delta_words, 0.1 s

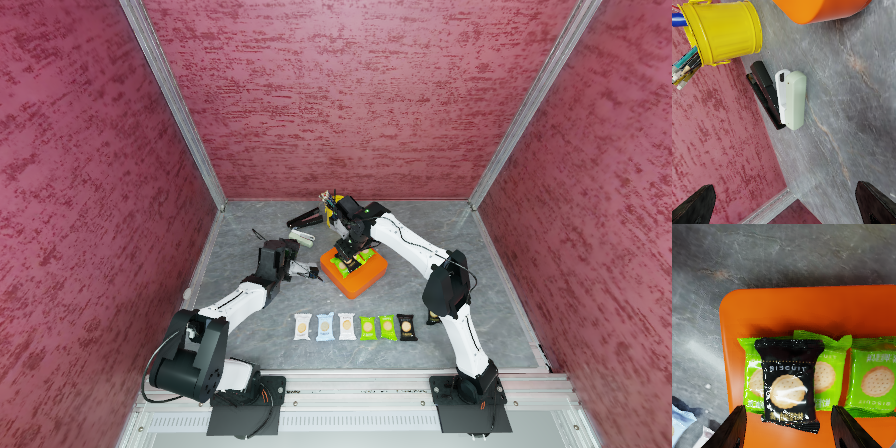R 49 759 512, -17 97 20, 78 1 62, 54. L -145 767 513, 15 55 82, -26 82 -50, 91. Camera 893, 1 77 64, 100 -1 0

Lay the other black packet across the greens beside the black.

R right 35 up 21 near 20 tipnear 1 cw 7 tipright 1 open 3 L right 0 tipaway 0 open 1
